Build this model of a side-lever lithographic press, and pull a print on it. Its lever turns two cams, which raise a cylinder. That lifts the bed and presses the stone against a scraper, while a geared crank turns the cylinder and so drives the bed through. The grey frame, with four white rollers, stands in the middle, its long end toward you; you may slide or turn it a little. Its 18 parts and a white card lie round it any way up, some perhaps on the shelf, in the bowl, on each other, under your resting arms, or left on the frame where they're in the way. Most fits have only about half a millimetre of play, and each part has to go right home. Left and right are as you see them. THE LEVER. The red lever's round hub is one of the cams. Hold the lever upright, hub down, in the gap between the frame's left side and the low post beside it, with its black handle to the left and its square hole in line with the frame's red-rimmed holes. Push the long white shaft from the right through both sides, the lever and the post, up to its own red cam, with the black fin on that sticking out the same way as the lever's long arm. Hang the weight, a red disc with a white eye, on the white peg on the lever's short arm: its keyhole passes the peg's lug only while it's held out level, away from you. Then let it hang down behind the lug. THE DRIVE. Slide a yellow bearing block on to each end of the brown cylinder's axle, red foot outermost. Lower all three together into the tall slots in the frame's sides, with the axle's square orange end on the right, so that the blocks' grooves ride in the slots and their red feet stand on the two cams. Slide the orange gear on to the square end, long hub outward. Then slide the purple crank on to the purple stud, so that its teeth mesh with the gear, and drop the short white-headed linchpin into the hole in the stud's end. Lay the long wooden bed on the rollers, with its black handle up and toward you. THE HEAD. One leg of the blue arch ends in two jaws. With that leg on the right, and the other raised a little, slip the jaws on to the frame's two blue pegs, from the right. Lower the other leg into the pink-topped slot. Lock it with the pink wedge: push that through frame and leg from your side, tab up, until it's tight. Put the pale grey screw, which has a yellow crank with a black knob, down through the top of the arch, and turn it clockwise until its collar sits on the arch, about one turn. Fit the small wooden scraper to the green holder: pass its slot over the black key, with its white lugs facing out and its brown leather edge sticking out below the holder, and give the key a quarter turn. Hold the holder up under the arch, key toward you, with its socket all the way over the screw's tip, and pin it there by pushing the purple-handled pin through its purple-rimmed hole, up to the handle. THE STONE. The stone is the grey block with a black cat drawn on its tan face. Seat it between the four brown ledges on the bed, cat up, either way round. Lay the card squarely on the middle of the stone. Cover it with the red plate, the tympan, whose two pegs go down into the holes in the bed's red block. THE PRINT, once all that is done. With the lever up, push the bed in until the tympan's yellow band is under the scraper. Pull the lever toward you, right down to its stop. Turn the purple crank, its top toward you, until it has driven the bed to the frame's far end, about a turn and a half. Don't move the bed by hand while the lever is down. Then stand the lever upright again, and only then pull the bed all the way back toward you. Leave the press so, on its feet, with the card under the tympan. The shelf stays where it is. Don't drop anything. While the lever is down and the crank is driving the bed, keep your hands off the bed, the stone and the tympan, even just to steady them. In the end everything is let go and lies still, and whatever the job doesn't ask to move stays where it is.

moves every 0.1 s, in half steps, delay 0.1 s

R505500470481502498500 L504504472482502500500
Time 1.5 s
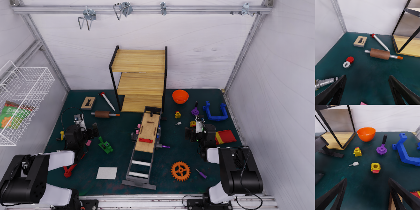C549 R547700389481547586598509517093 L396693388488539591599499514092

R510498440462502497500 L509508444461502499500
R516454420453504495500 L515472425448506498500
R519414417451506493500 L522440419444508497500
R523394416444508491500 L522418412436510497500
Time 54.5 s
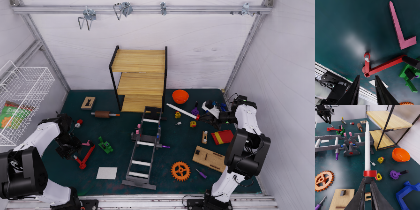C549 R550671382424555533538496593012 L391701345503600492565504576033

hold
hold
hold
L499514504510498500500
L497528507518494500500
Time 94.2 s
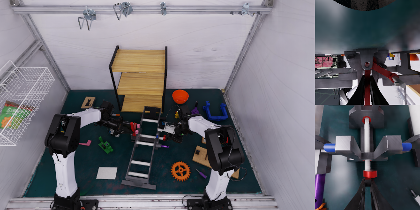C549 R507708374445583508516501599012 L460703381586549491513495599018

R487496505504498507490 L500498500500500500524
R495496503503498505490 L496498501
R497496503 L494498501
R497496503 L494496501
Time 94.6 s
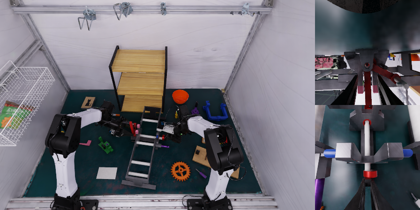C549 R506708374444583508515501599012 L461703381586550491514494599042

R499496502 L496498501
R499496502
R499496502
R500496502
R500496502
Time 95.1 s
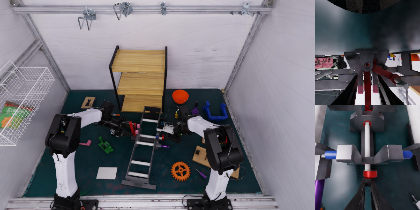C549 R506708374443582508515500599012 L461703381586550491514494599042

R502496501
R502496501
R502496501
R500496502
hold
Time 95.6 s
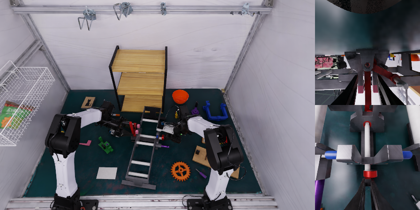C549 R506708374443582509515500599012 L461703381586550491514495599042

hold
R495496503
R489496505500500502490
R485496506502500501490
R480494509
R475494508504502501490
R471494509
R473494508506502499490
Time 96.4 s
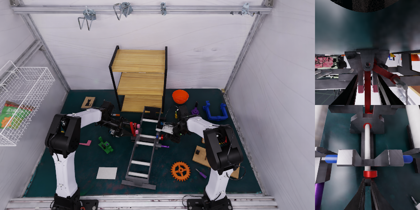C549 R503707375442581509514499599012 L461703381586550491514495599042

R477496506
R484496504
R487496505
R487496505
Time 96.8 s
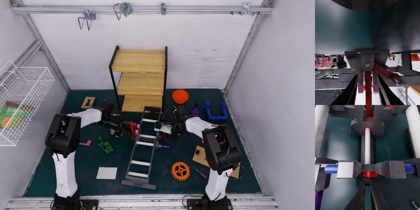C549 R502707375441580509514499599012 L461703381586550491514495599042

R487496505
R487496505
R487496505
R487496505
R489496505
R487496505
R487496505
R489496505
R489496505
R489496505
R493498504501502498532
R499500502500502498532
R504502499498502499524
R515510492492504494500
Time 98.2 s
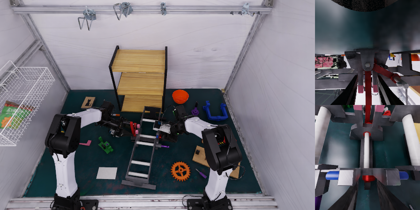C549 R499705376437577512512495599042 L461703381586550491514495599042

R524516488489506488500
R526518488489506488500
R526518488489506488500
R526518488489506488500
R524518488489506488500
R522518487489506488500
R521518485489506488500
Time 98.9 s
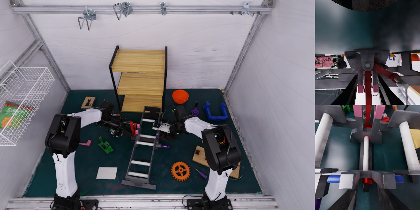C549 R499705376437577511512495599042 L461702381586550491514495599042

R520516489489506488500
R519514491491504490500
R514508497496504493500
R506504501
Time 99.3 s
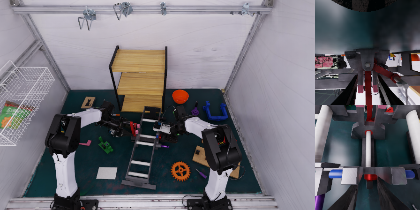C549 R501707374441580509514499599042 L461702381586550491514495599042

hold
hold
hold
hold
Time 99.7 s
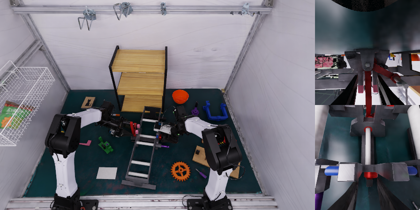C549 R502708375442581509514499599042 L461702381586550491514495599042

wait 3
R511488495498498500500 L481492498
R524476490 L465484498498500499500
R530466489496502499500 L458478504
R529458491496504501500 L461474507500498498500
R523456503489518498514 L479484499
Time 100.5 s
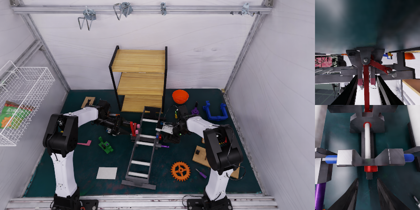C549 R506706374443582508517502598042 L455699384587549494511493599042

R523464511480532494514 L493496489
R526472516469546491507 L501498487
R531478517464556488500 L502498489
R537488516457566485500 L502498491
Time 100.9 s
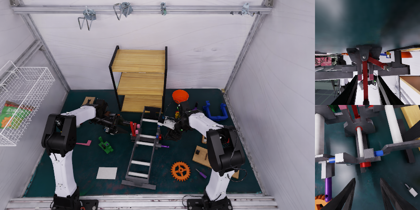C549 R508700378447584511534510593056 L453699383587549493511494599042

R541498515453574484500 L502498491
R547504518449584483500 L503498493
R552504521448590481500 L503498495
R555502522450598479500
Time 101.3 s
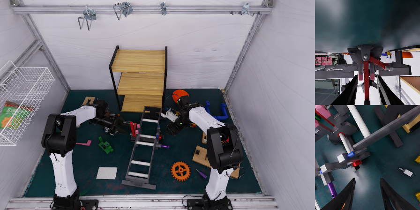C549 R513698383457589511567523571056 L453699382587549492512495599042

R559504523452604479500
R560506521454608478500
R564508520456610478500
R566510517461612476500
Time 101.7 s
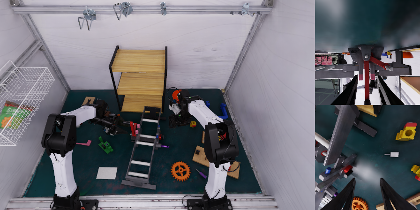C549 R520697389471595511593526525056 L453699382587549492512495599042

R567510515465612475500
R569510512469612474500
R569510514473614473500
R573512513479614470500
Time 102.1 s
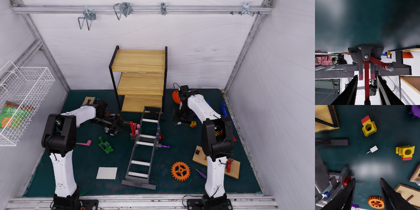C549 R528697394486598510594517470056 L453699382587549492512495599042

R575514511480614470500
R576516509486616468500
R576516509490616467500
R578518506496614466500
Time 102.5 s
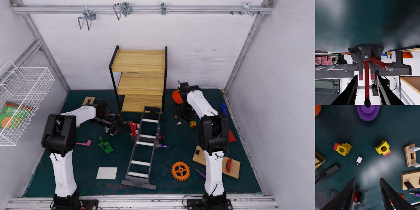C549 R537698398502600508565505424056 L453699382587549492512495599042

R578518506500610465500
R573520503502598467500
R566520503503588469500
R555518499502566473500
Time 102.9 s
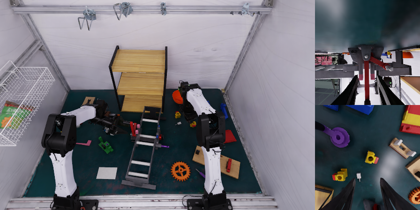C549 R545700401517598505522501402056 L453699382587549492512495599042

R545516500501550477500
R537520491498528482500
R532526488495512487500
R528522487493504489500
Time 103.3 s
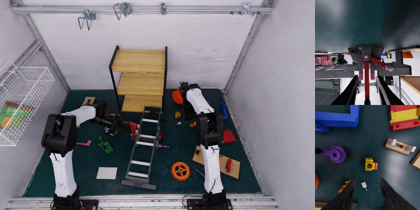C549 R548702402522597504503503400056 L453699382587549492512495599042

R524518488491502490500
R520510491493502489500
R519510491493500489500
R519510491493500489500
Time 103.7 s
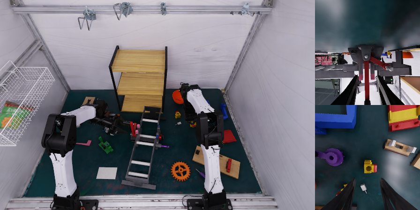C549 R548703402522597503502502400056 L453699382587549492512495599042

R519510491493500489500
R516508490494500491500
R512504491495500495500
R508500492
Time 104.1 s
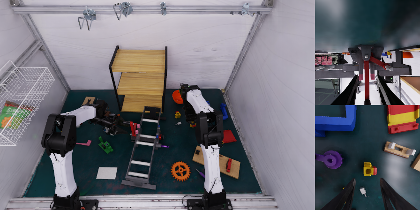C549 R550705401526597501502501400056 L453699382587549492512495599042

R505500495
R501500496
hold
hold
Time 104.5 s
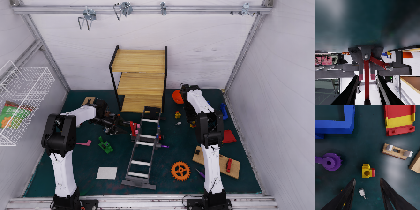C549 R551704401527596500502499400056 L453699382587549492512495599042

hold
R499516506506498501500
R501532512511498504500
R505544511511498504500
R506534515515496505500
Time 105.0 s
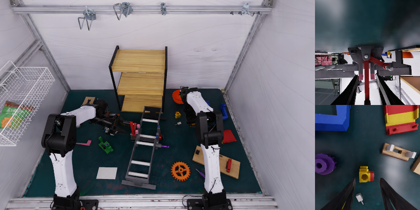C549 R552712398527596497502496400056 L453699382587549492512495599042

R506522517514498505500
R507514511511498504500
R502498516511498504500
R501496512509498504500
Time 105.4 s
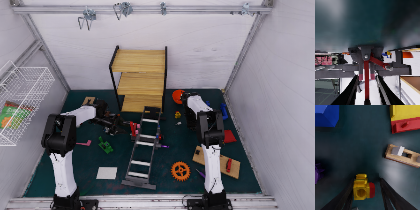C549 R553716398527596499502498400056 L453699382587549492512495599042

R500496510509498502500
R500496508507498503500
R500496508507498503500
R500496508507498503500
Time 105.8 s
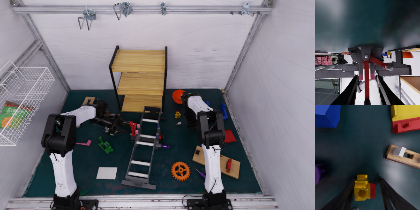C549 R553716399527596500502499400056 L453699382587549492512495599042

R500496508505498503500
R499496506
R497496505
R496496501
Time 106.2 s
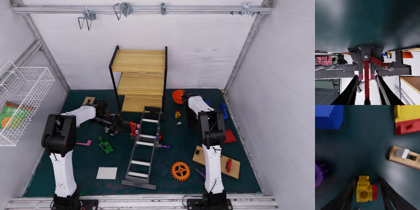C549 R554716400527596502503501400056 L453699382587549492512495599042

R494494499
R494496499
R496496499
R496496499
R496496499500500502460
R496496499500500502460
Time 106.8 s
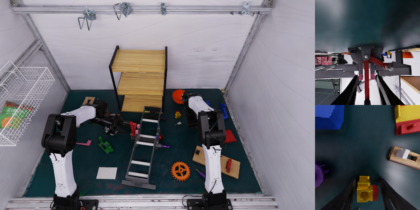C549 R554716400526597502503501400038 L453699382587549492512495599042

R498496499500500500463
R498494499500500500466
R500496498500500500466
R500496498500500500466
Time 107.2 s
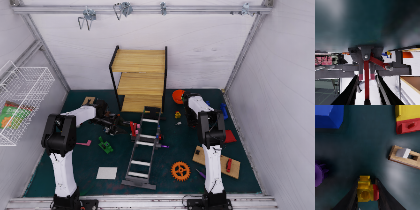C549 R553716400526597502503501400035 L453699382587549492512495599042

R500496500
R500496498
R502496500
R502496500
R502496500
R502496501
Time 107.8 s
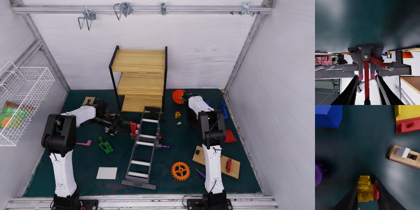C549 R553716399525597501503501400035 L453699382587549492512495599042

R502496501
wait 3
R501494496498500499490
R500486492495500497490
R495462481493498497490
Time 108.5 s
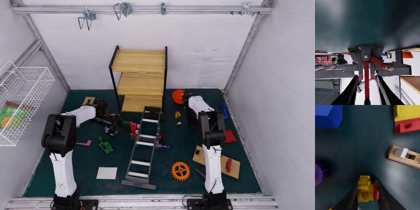C549 R553716399525597500503499400035 L453699382587549492512495599042

R492436475496496499490
R484404459496490501490
R475380446496484501490
R461374431497472503490
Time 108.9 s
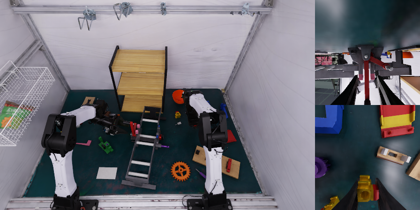C549 R552703394526597500506498400035 L453699382587549492512495599042

R450382421495464503490
R436400412491452504490
R426420405485442506490
R413440403483430506490
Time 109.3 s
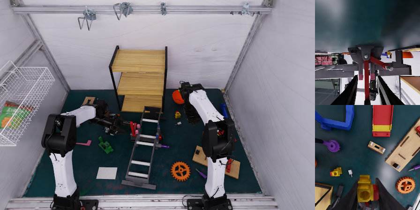C549 R541680381522597509531501405035 L453699382587549492512495599042

R404450406485422506490
R391462413487414505490
R382470419489408507490
R378482426489404505490
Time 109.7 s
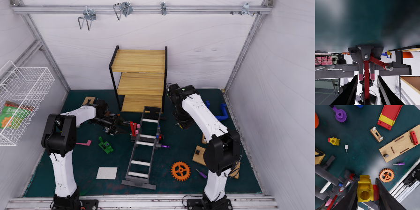C549 R526672369515598514565501424035 L453699382587549492512495599042

R377492433491404504490
R375500439493402504490
R372502444495402505490
R369504449499400506490
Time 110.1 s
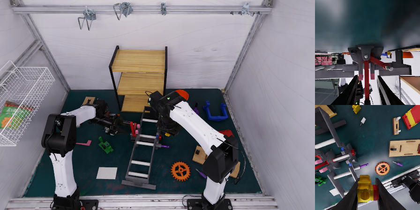C549 R507670357507599515594499465035 L453699382587549492512495599042

R364504454502400508490
R357506462505398511490
R350512466507398511490
R347528471506398509490
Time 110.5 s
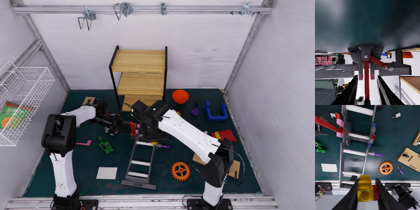C549 R488668348495598517599502516035 L453699382587549492512495599042

R341540472506396509490
R339550479509396510490
R336554483511396514490
R334570492514398515490
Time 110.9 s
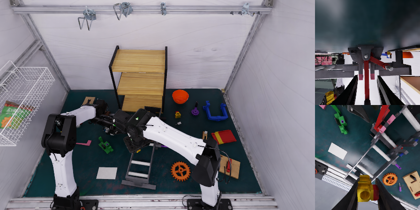C549 R468674342486598514578503563035 L453699382587549492512495599042

R334582500514400517490
R348604518514412517490
R362618533512424518490
R390622540510444516490
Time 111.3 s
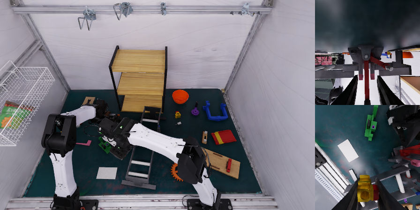C549 R448689343477597511541500591035 L453699382587549492512495599042

R414626543505458513490
R439620539502472510490
R455612537500482508490
R466598531499488506490
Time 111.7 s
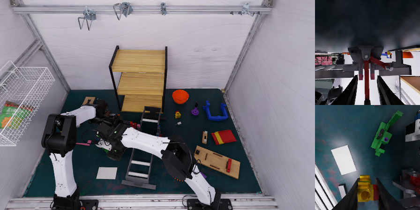C549 R442704348475596509529499596035 L453699382587549492512495599042

R470588521497490507490
R475580514497492505490
R484580510495496503490
R485566508495496503490
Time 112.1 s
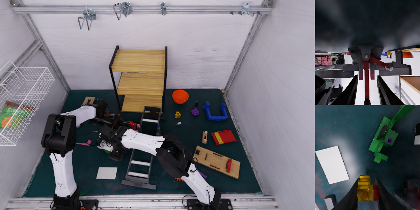C549 R441710350474596509526498596035 L453699382587549492512495599042

R485554506495498503490
R482544504495498503490
R482540502495498503490
R484540502495498503490
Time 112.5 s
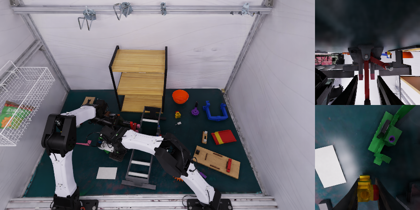C549 R441712350474596509526498596035 L453699382587549492512495599042

R484540502495498503490
R486532501495498503490
R490518502
R494504501
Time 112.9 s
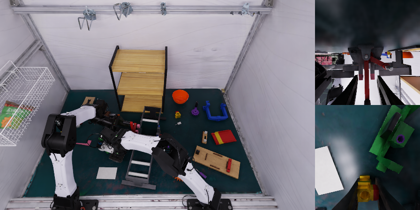C549 R440716350473596506526501597035 L453699382587549492512495599042

R498504500
R500504498
R502504500
R502504500
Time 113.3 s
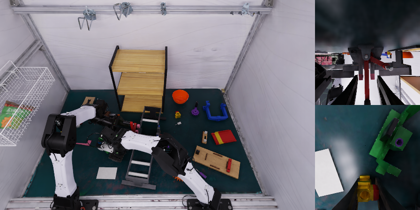C549 R439716350472596506525501597035 L453699382587549492512495599042

R502504500
R502504500
R504504499
R502504500
R502504500
R504504499
R504504499
R503504497
R502502500500500500532
R498500500500500502532
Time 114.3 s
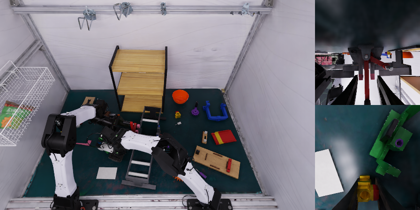C549 R439716351472596506525501597038 L453699382587549492512495599042

R498500500500500502527
hold
R501502496
R501502496
R501502496
R501502496
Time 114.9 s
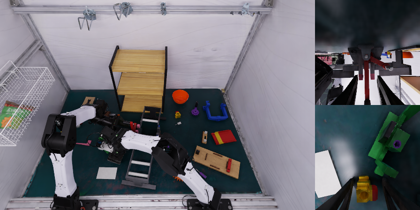C549 R438716351471595507525501597065 L453699382587549492512495599042

R503502497
R506502499
R506502499
R506502499
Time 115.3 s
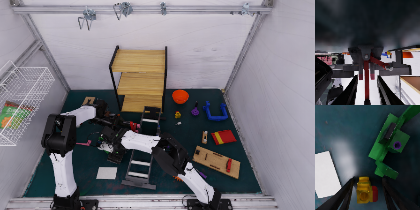C549 R438716351470595506525502597065 L453699382587549492512495599042

R506502501
R506502501
R506502501
R512496497
R515490494499500496500
R521470493498500492500
R527450492496502491500
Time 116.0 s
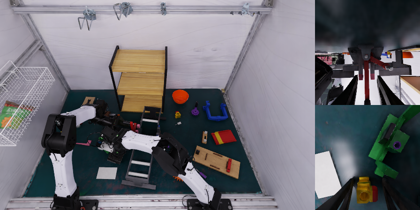C549 R438716351469595506525502597065 L453699382587549492512495599042

R532422495498502490500
R529398499499504494500
R520374508502504501491
R516356517506506507491
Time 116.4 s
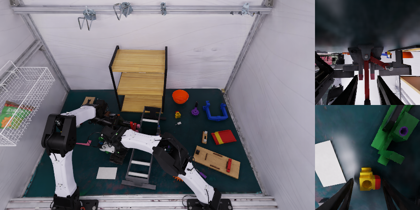C549 R443713348478598502526504597061 L453699382587549492512495599042

R524342525508510508495
R532338529509512510500
R548338538511518510500 L498504500501500504500
R560338543511522510500 L494508501
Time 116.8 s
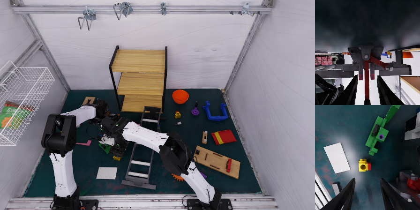C549 R446697353477597504529503595057 L453699382587549492512495599042

R577340558511528512500 L473516515507496523524
R590342569514534515500 L450522530514492540524
R610352581514540515500 L416522555525486560512
R620362589516544517500 L388516576534480572500
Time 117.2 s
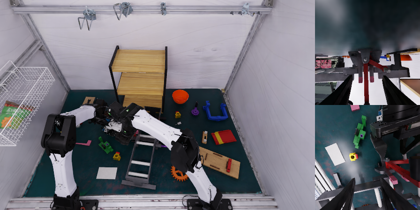C549 R459681364475596510543501590057 L449701385580560497510492599065

R623378594519546518500 L365510590540476581500
R627392593521548518500 L354508596543472586500
R631414592521548518500 L346504604546470592500
R629428595521548518500 L338498613549470595500
